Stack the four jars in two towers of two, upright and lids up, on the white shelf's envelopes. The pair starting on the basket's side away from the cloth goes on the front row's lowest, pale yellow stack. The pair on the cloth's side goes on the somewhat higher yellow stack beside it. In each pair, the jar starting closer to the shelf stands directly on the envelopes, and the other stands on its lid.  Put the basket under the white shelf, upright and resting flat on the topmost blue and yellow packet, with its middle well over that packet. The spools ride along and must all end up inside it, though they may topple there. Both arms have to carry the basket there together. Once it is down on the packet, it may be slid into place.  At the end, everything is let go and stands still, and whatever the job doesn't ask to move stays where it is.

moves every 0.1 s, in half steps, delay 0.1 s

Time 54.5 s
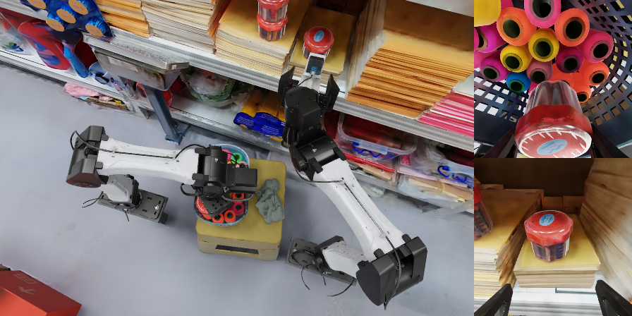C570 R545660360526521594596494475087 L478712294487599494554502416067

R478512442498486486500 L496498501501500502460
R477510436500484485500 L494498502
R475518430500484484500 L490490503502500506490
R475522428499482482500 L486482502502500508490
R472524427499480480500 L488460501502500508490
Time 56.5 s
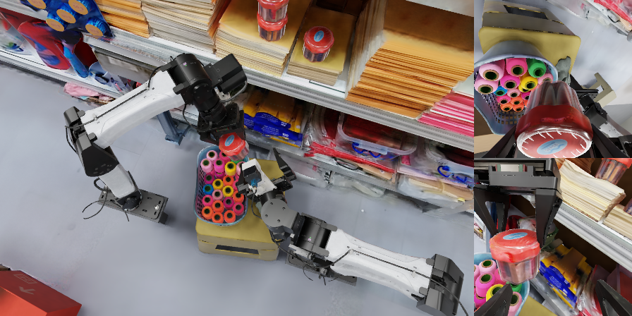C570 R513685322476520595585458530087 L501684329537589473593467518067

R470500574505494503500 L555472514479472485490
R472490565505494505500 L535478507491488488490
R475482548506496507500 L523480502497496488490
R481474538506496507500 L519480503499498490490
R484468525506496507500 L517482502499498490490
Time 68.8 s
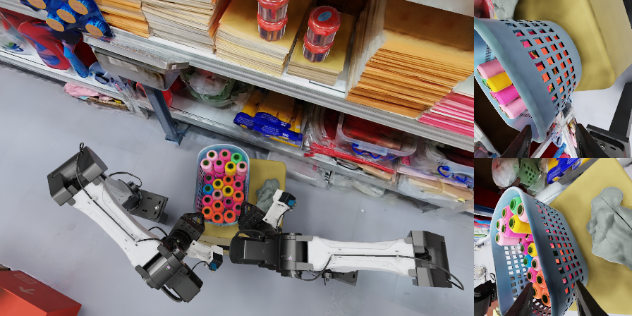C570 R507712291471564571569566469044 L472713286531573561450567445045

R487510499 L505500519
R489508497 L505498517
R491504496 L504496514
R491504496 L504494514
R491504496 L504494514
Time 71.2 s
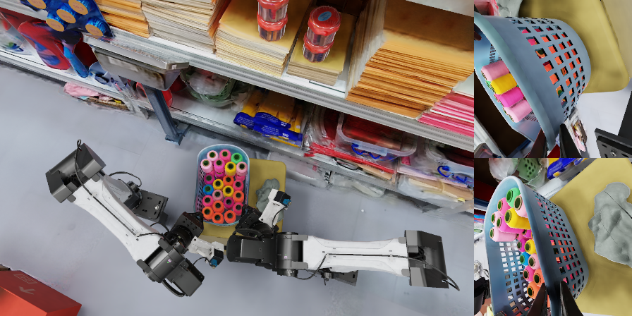C570 R506713290470566569572563471015 L473712288533571561449569448013

R511464501498506501490 L489458507
R509450504 L490444509
R506438507503506503490 L491436513504496501490
R503438512508506506490 L493440514508498500490
R500442515510506508490 L498448515510498497490
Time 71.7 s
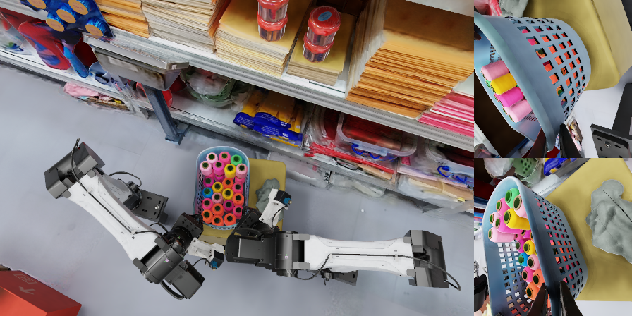C570 R506709288471570565573560467015 L473707286532575558449565444013

R500454516511506510490 L498460517510498497490
R500460516511506510490 L498466517510498497490
R500464516511506510490 L498470517510498497490
R500464516511506510490 L498470517509500496490
R500464516513506509490 L498470517509500496490
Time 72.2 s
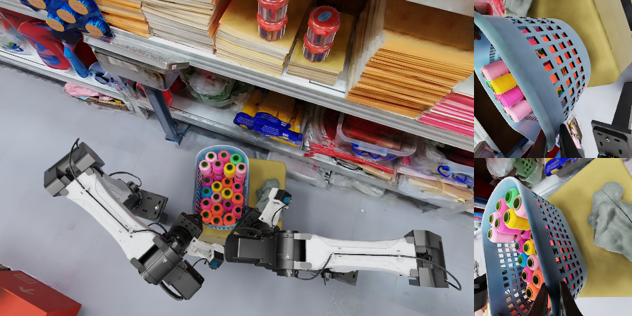C570 R506707288471570565573560467015 L473706286531575558449565444013

R500464516513506509490 L498472517509500496490
R500466516513506509490 L498472517509500496490
R502470516510506508490 L498478517509500496490
R502476514510506506490 L500484515509498496490
R501484512507506504490 L501490512507498496490
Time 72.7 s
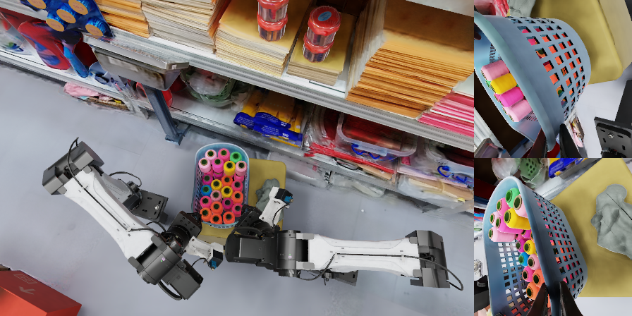C570 R505704289470568567572562469015 L473703287532574560448566446013

R502490508505506505490 L500494506
R502494506503504505490
R501496504501504504490
hold
hold
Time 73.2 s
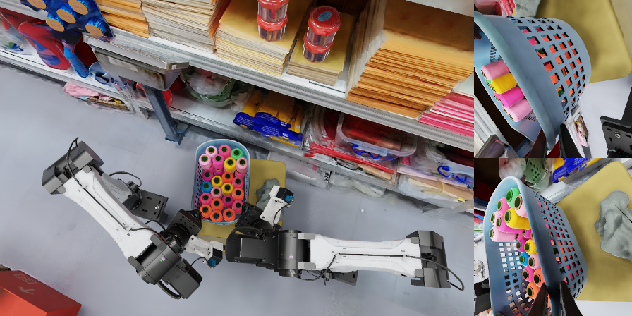C570 R506703290470566569571563470015 L473702288533572562449568448013

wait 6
R496496509 L500500508498500499490
R492494517499502502490 L500496516498504501490
R489488530 L502494532498510501490
R488488540 L505492542498514501490
R490488548499504502490 L509494551499518502490
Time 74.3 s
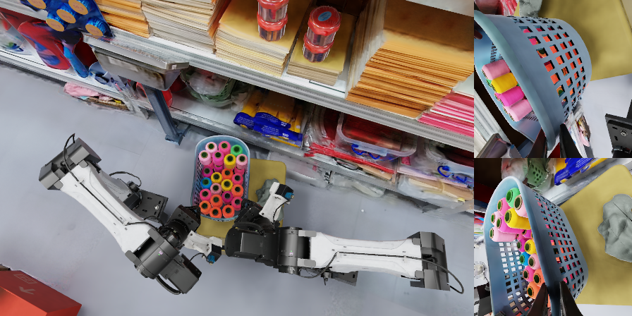C570 R505701294471565570570565469015 L472699293534571562448569450014

R491490554498504501490 L516496554497520503490
R494492564498504501490 L524500562497524503490
R495494569498504499490 L532500566496526501490
R499494577500504500490 L542502572498528501490
R503496582500504500490 L550502574498532499490
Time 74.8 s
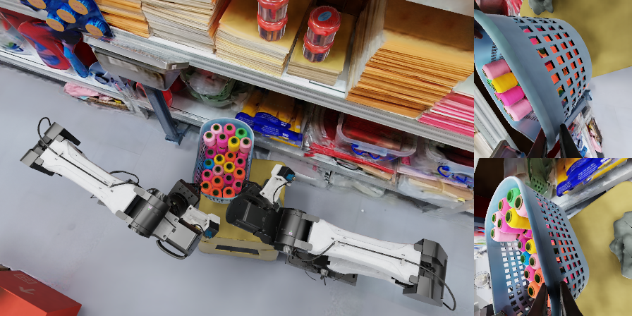C570 R506699307475565571566565463015 L473697308538572558444568453014

R508500587500504500490 L560504577499532496490
R511502590502504501490 L564504580498534494490
R518504592504506501490 L572506586502534491490
R521504596506506500490 L578504591503534489490
R526508599509506502490 L581508595507532486490
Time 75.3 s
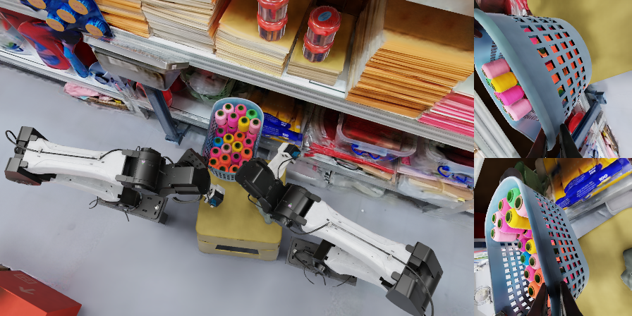C570 R512702325482567572562564455015 L480700329543574553439566456014

R528510600511506501490 L584508598509532485490
R535516601511508503490 L586514599510528485490
R538520599513508503490 L588520601512526484490
R540530597516508504490 L588530599513524486490
R539536595516508504490 L586534598515524486490
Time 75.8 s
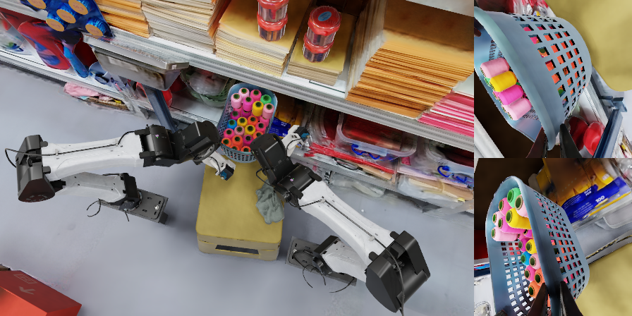C570 R522709340488568572559563450015 L489708347546574549437566459014

R540540591518508504490 L583540594515522486490
R542540588518506504490 L582542590517522485490
R543542584518504504490 L578542585517520485490
R544542581518502504490 L578544583517518485490
R544538580518500504490 L571538583516518490490
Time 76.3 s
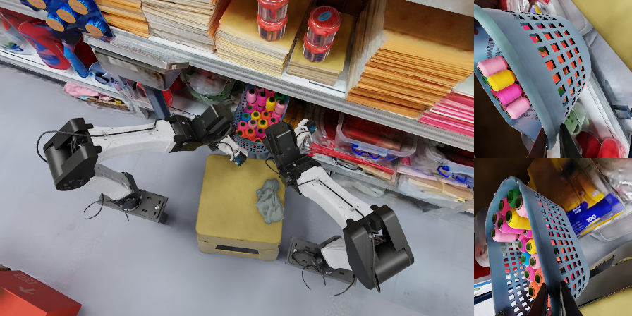C570 R530721350493570571557561445015 L498721358548575545435565460014

R546532579518500504490 L569534583514516492490
R546522579516498504490 L565522582514514492490
R544516580513496503490 L561518583514512492490
R540506581515496502490 L555508583514510490490
R538502581513496503490 L550506580512508491490
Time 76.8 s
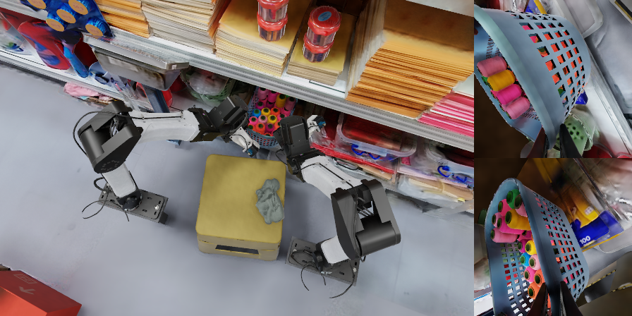C570 R540730361495570572555562444015 L509729370547576545434564461013

R527508563511496503490 L540510566512510489490
R518514551511498503490 L530516552512510489490
R509518535509498504490 L520520536510510489490
R507522525505498505490 L516522529506510492490
R507520519503498505490 L514520523506510492490
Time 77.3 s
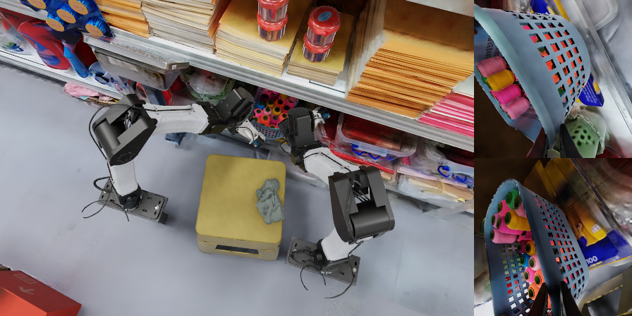C570 R542731366496568573555563445015 L511730375547575547434565462013

R506518515503498505490 L514518521504510493490
R506518515503498505490 L513518519504510493490
R505516513503498505490 L513516519504510493490
R505516513503498505490 L513516519504510493490
R505516513503498505490 L513516519504510493490
R503514510502498506490 L512514515502510493490
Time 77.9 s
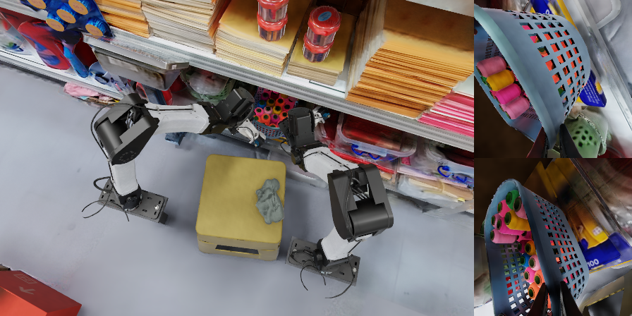C570 R543732367496567574555563446015 L512731376547574548435566463013

R501510504500496506490 L508510508500510494490
R498508501499496504490 L507506502501508496490
R497508497 L504504499499506496490
R495506495 L503504497
R495506495 L501504496
